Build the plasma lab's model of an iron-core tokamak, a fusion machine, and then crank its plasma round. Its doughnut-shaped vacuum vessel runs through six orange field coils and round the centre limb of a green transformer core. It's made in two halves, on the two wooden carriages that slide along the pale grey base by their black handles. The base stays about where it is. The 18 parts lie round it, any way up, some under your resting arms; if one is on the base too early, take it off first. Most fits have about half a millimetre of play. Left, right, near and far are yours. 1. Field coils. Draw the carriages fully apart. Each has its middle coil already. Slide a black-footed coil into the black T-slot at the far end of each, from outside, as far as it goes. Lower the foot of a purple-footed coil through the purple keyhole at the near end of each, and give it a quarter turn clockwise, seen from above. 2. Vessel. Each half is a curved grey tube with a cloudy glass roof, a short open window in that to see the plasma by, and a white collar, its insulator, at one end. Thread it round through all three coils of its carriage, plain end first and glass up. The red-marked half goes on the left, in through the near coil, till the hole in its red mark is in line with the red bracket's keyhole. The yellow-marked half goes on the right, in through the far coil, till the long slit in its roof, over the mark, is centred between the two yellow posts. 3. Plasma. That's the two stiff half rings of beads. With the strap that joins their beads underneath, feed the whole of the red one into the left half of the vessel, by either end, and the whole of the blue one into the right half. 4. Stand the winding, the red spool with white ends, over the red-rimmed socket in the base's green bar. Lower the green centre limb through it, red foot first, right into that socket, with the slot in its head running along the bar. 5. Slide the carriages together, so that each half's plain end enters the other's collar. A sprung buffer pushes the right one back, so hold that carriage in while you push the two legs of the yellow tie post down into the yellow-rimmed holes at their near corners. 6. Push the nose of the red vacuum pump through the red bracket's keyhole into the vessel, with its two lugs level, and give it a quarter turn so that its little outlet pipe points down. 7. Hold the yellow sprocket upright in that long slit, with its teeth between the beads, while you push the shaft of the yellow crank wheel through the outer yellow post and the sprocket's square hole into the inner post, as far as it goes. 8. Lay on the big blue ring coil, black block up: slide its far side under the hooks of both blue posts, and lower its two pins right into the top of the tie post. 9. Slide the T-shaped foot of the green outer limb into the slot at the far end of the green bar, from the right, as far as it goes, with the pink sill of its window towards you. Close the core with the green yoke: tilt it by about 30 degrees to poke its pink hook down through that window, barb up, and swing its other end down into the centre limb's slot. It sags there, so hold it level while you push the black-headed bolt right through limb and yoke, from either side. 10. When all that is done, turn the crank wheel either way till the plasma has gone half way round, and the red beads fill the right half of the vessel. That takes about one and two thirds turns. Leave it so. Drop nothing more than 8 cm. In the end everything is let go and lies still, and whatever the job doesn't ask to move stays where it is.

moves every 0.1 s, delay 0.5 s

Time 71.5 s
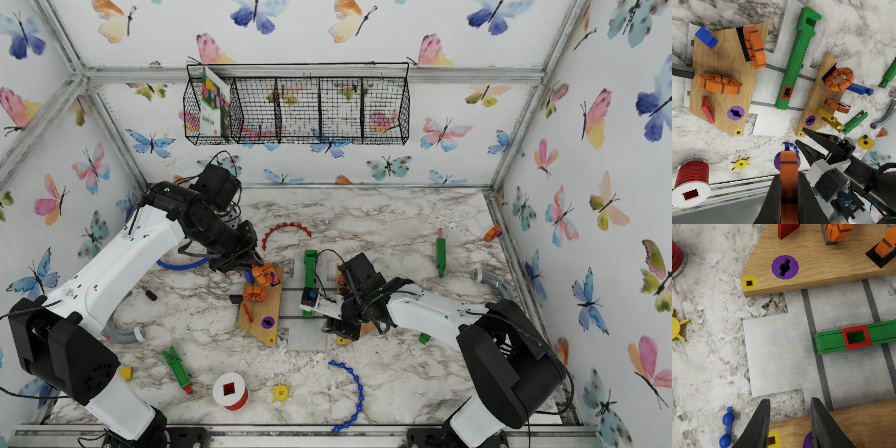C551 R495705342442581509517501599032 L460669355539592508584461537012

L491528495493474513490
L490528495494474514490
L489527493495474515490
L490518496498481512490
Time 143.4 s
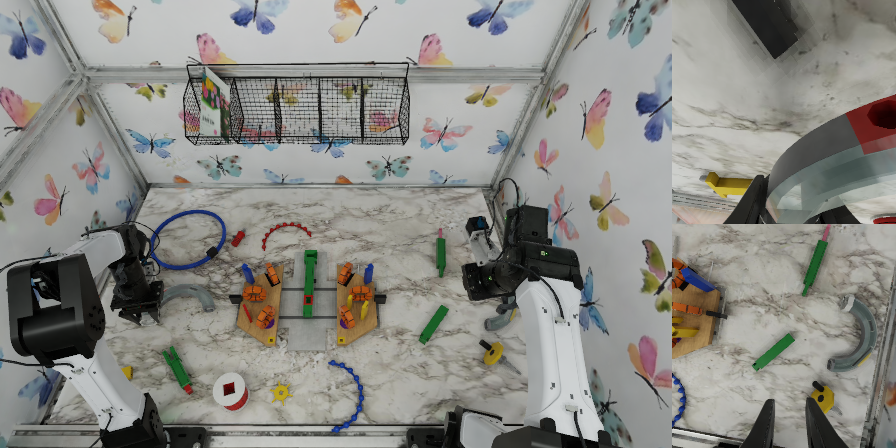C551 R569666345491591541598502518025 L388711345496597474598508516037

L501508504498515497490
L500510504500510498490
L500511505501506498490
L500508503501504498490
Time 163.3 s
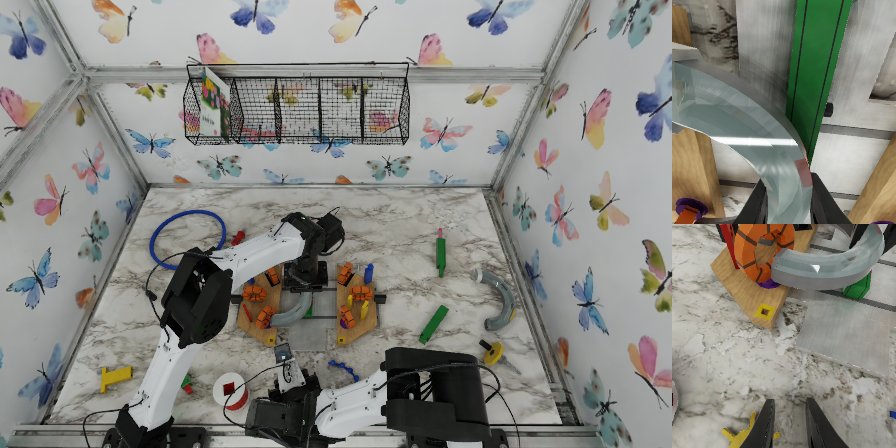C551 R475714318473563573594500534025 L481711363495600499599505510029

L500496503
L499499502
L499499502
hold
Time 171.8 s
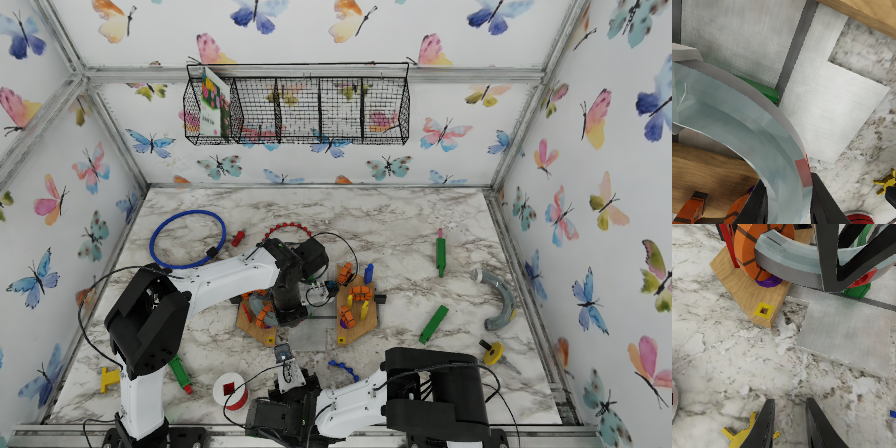C551 R475714318473563573594500534025 L473708346499600501536501407029

L493500501500508500500
L494500501500508500500
L494501502500508500500
L494501503500507501500
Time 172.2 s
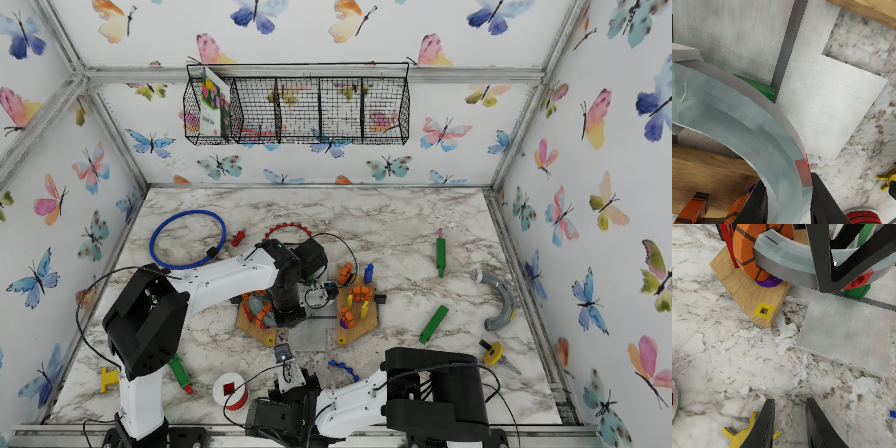C551 R475714318473563573594500534025 L472708345498600500530501405029

L494501503500507501500
L495501503500507502500
L495501503500507502500
L495501503500506502500
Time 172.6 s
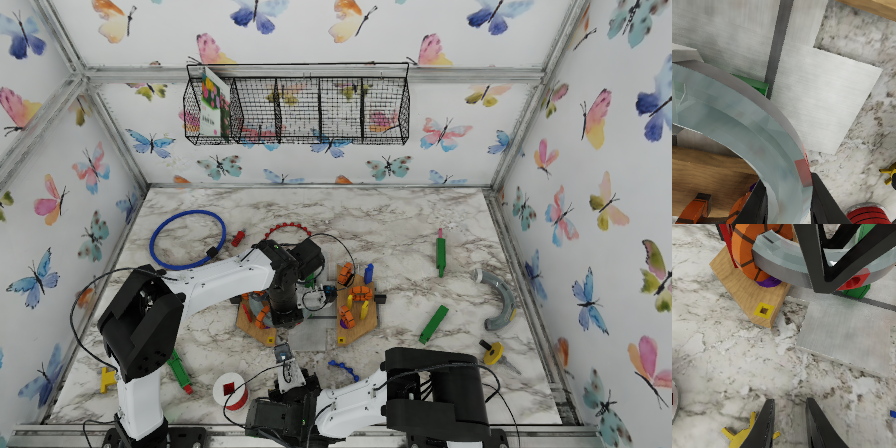C551 R475714318473563573594500534025 L472707345500600500527500404029

L494501503500506502500
L495501503501506502500
L495501503501505502500
L495501503501503502500
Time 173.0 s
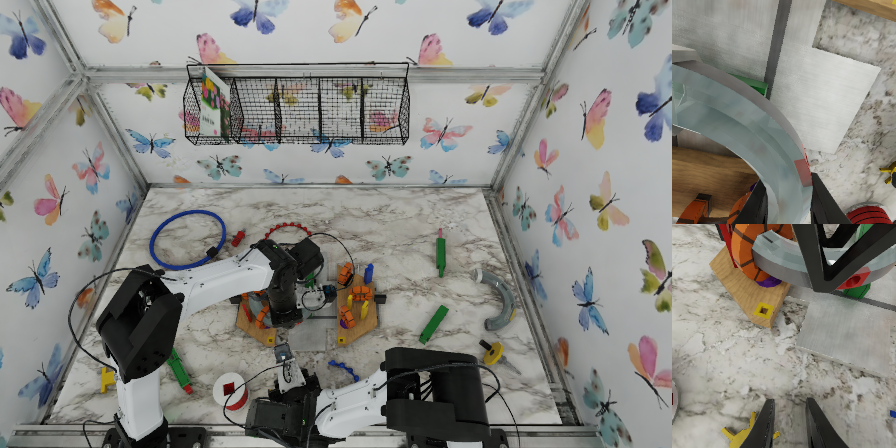C551 R475714318473563573594500534025 L471707345501600500526500404029

L496501503
L496501503
L497501501501499502500
L499501501501497502500
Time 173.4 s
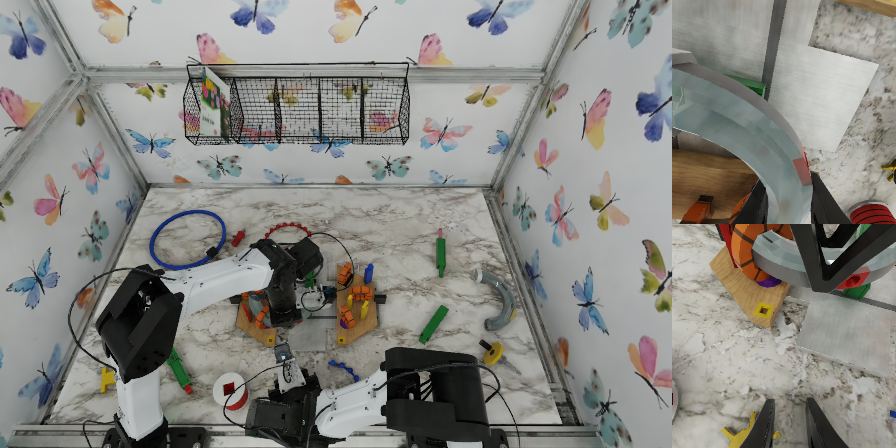C551 R475714318473563573594500534025 L471707345501600500523500403030

L500501501501495502500
L501501501501493502500
L502501501501491502500
L503501502501489502500
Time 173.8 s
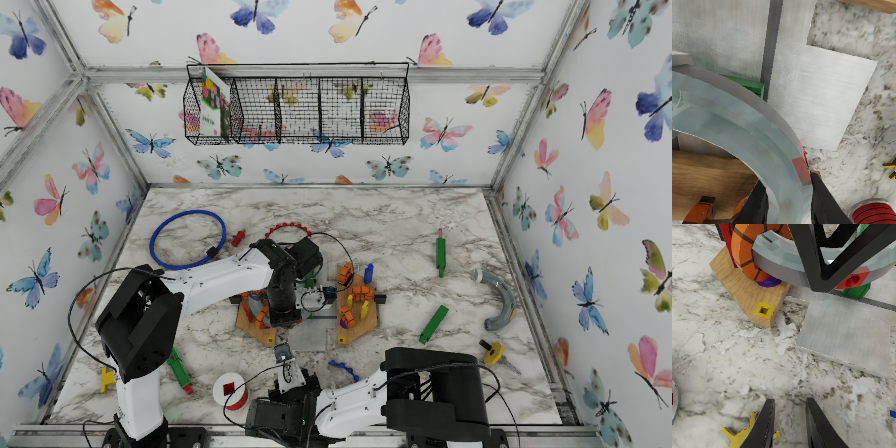C551 R475714318473563573594500534025 L471707345501600500521499402030

L504501501500489501500
L507501499499489499500
L507501499499489499500
L507502499499489499500
L507502498499489499500
L507502499499489499500
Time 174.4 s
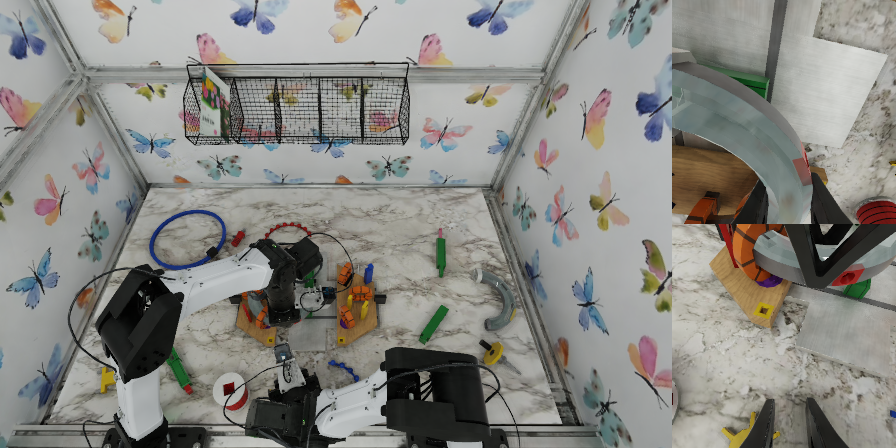C551 R475714318473563573594500534025 L470707345499600501521502402030

L506502499499490499500
L506502499499492498500
L505501498499494498500
L504501498499496498500
L503501498499497499500
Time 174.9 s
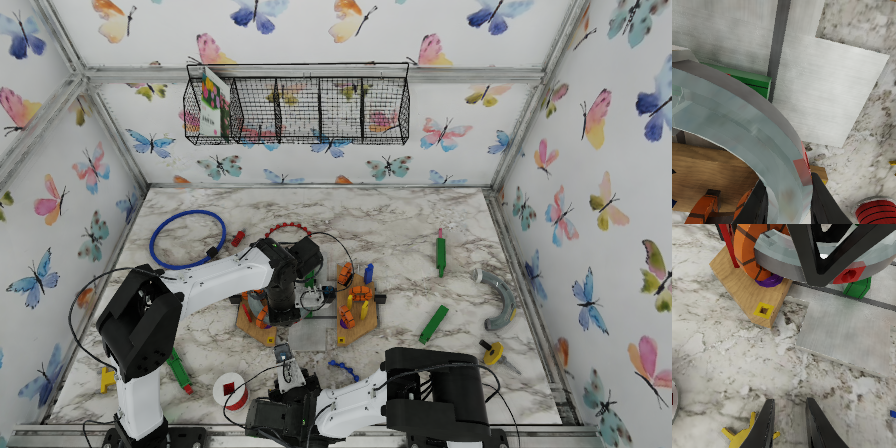C551 R475714318473563573594500534025 L470707346498600501523502403030

L502501498
L501501499
hold
hold
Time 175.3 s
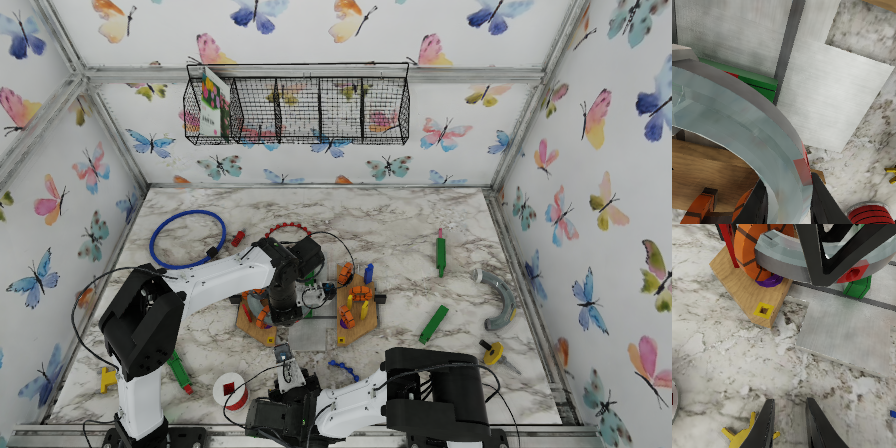C551 R475714318473563573594500534025 L471707346498600501530502405030

L501501499
hold
hold
L500501499500503499500
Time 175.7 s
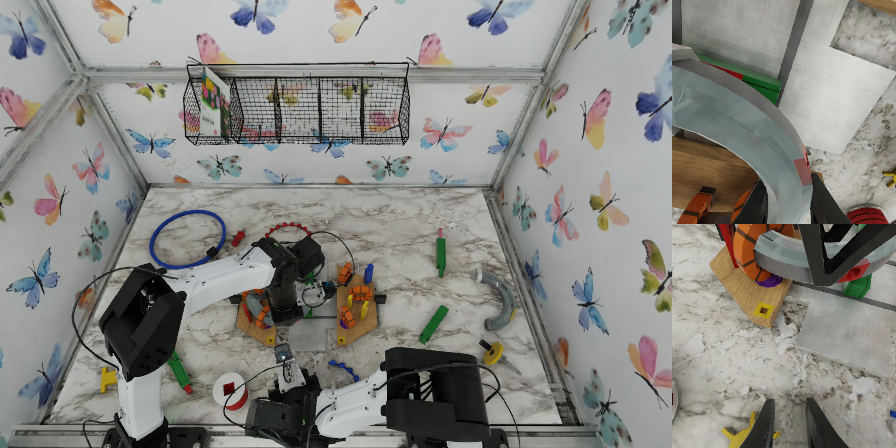C551 R475714318473563573594500534025 L471707346498600501532502405030

L498500500500505499500
L497500499500507500500
L495499497500509500500
L495500496500509500500
L495500497500508500500
L496500498501506500500
L496499498501504500500
L496499499501504500500
L496499499501504500500
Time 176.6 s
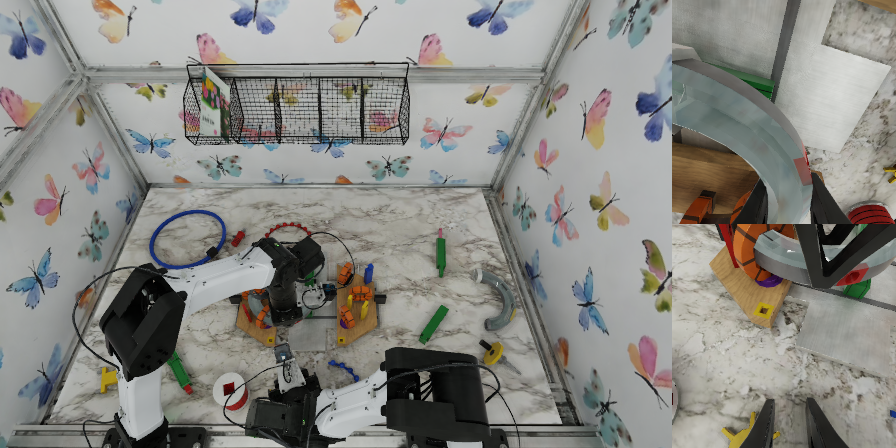C551 R475714318473563573594500534025 L471708345498600500526501403030

L497499499501504500500
L497499499501503500500
L497499499
L497499499
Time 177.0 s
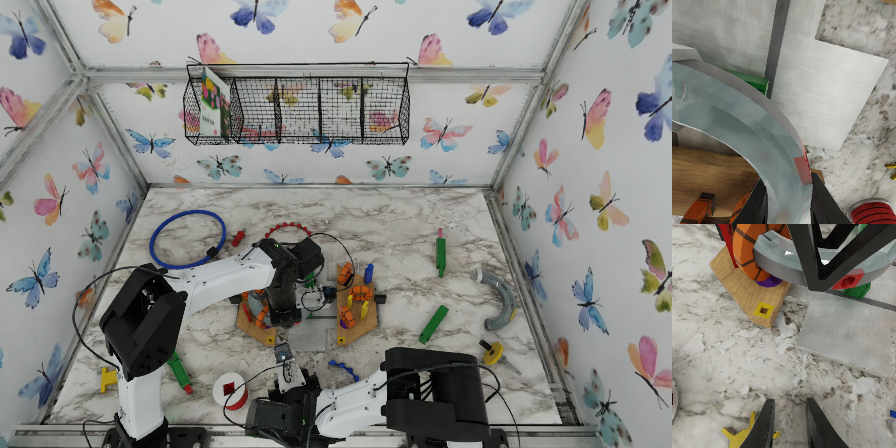C551 R475714318473563573594500534025 L471708345498600500524500403029

L498500500
L498500500
hold
L498499501500502500500
